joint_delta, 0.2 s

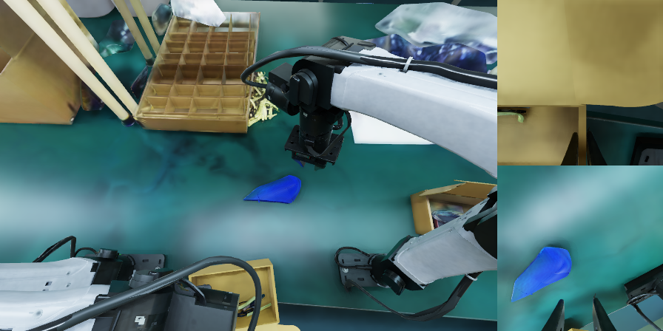R joints 39 104 86 -85 4 66, 227 -141 132, -13 -18 -97, -43 -87 22, 24. L joints -98 76 45 -58 16 75, -72 118 78, -26 2 -96, -12 99 5, 6. Camera 39 -2 570, 39 1 -92, 0 -100 -1

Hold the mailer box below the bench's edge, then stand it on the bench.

R449459468488519437501 L608499516475552638496
